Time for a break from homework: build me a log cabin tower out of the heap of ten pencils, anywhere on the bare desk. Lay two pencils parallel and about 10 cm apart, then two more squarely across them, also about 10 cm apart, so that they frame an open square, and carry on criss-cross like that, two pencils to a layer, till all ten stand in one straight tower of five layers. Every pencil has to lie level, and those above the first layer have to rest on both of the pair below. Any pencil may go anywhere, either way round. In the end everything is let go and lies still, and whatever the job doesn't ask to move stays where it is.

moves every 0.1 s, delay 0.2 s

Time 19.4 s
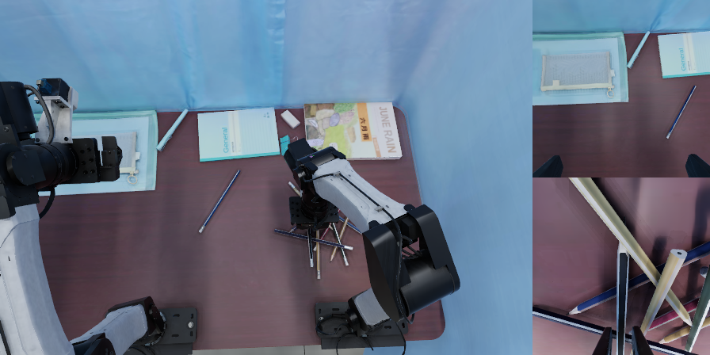C569 R527710297500597477600501504018 L425640314501586550600497504095

R500506498
R500506498
R500506498
R500505499
R499504500
R499503500
R500503499
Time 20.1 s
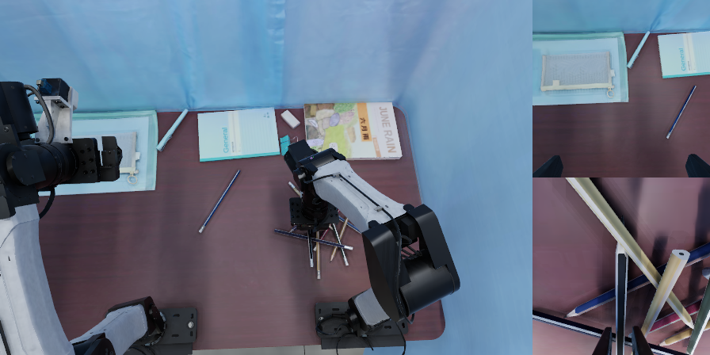C569 R527711297499597477600502504018 L425640314501586550600497504095

R500503499
R500503499
R500502499
R500502499
R500502499
R500502499
R500502499
R500502499
R500502499
R500502499
hold
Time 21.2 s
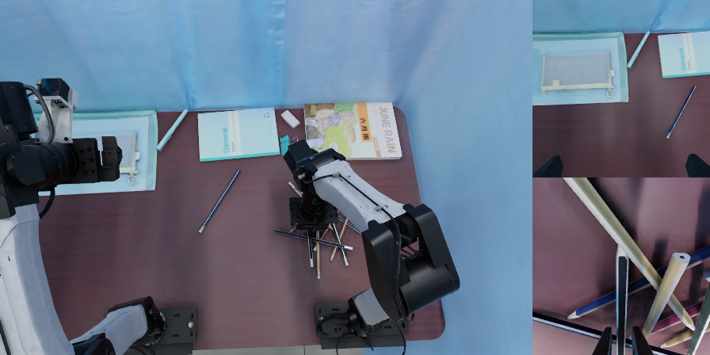C569 R527712297499597477600501503018 L425640314501586550600497504095

hold
hold
hold
R500500499500501500482
R500500499500501500482
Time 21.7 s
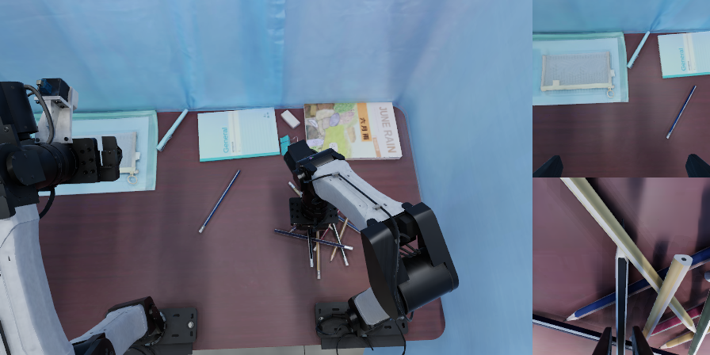C569 R527712297500597477600501503018 L425640314501586550600497504095

R500500500500500500495
hold
hold
hold
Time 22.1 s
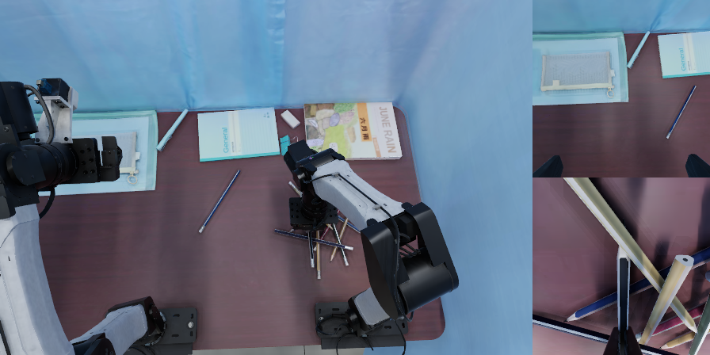C569 R527712297499597477600501503006 L425640314501586550600497504095

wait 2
R500492499
R500484499
R500469500
R500456501
R487456506504505500496
R475464506505510500496
R455479508508522498496
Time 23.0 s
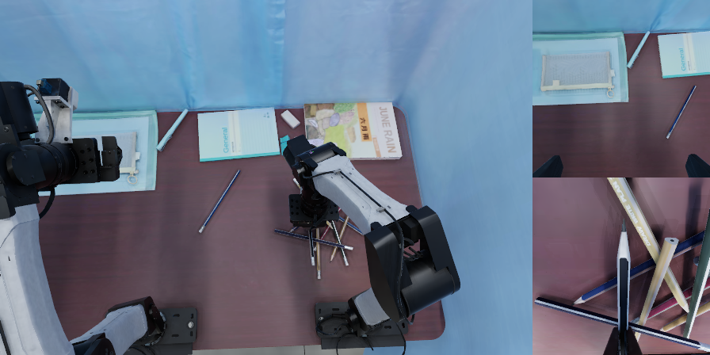C569 R526704299499597478600501502006 L425640314501586550600497504095

R440489514511533497496
R434502519514540496496
R434512525515543496496
R453522524514538497496
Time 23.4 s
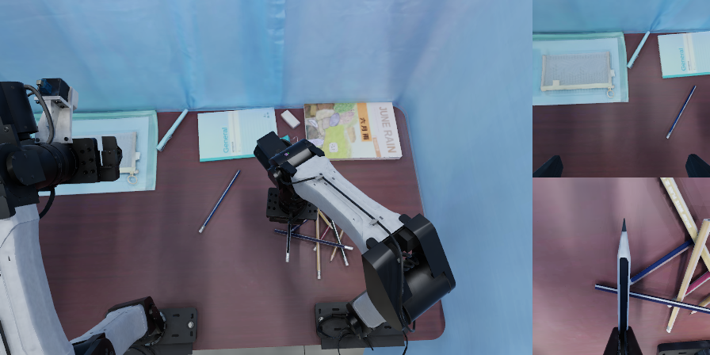C569 R508700299498599486599500484006 L425640314501586550600497504095

R469526524513531498496
R485522521511521499496
R494518517508513499496
R498511512506507499496
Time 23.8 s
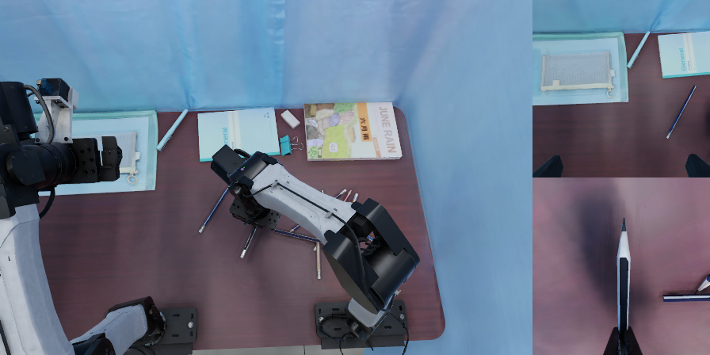C569 R495709302498600494590499456006 L425640314501586550600497504095

R499504509505504499496
R500501508505503499496
R501500507504502499496
R502500506503501499496
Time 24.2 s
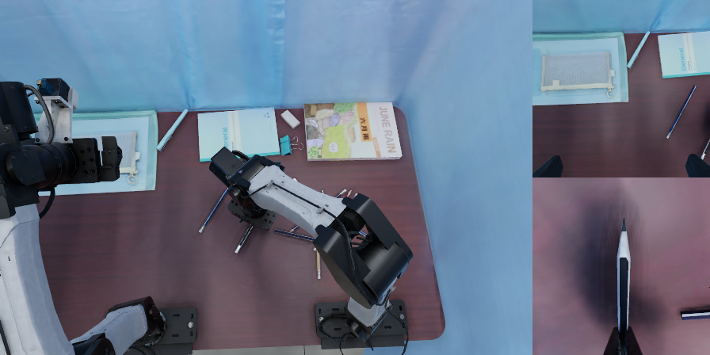C569 R494712304498600497588500452006 L425640314501586550600497504095

R502499505503501499496
R502499505503501499496
R502499505503501499496
R502499505503501499496
R502499505503501498496
R502499505503501498496
R502499505503500498496
R502499505503500499496
R502499505503500499496
R502499505503500499496
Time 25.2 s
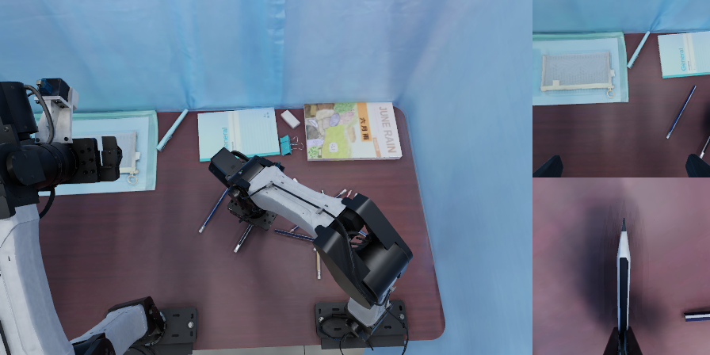C569 R494712304498600498587501451006 L425640314501586550600497504095

R502498505503500499496
R502498505503500499496
R502498505
R502498504
R502498504
R502498504
R502498504
R502498504
R501498504
R501498503
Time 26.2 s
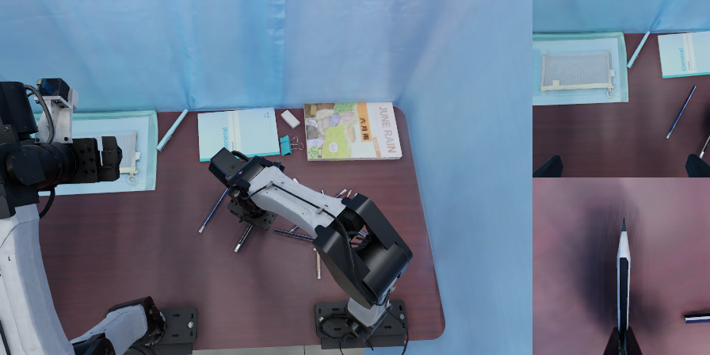C569 R494712304498600498587501451006 L425640314501586550600497504095

R501498503
R501501503
R501504503
R501507503
R501509503
R501510504501500499496
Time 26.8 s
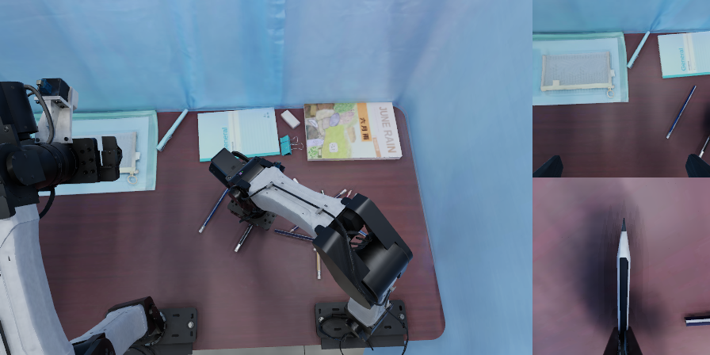C569 R494713304498600499587501451006 L425640314501586550600497504095

R501509504
R501506504
R501503503
R502502503
